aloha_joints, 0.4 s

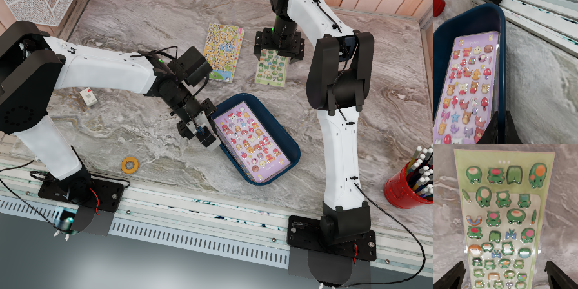R joints 21 144 131 -69 2 20, 486 -122 29, 14 1 -99, 2 -100 -1, 90. L joints -42 96 53 -27 41 94, 173 -2 61, -26 -66 -71, -66 66 -37, 8. Camera -145 -60 725, 42 8 -91, 18 -98 0
[-0.737, 1.676, 0.920, -0.472, 0.721, 1.635, 0.08, 0.372, 2.518, 2.286, -1.202, 0.041, 0.349, 0.99]

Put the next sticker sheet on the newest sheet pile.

[-0.733, 1.679, 0.908, -0.430, 0.668, 1.605, 0.00, 0.438, 2.166, 1.921, -1.209, 0.043, 0.248, 1.00]
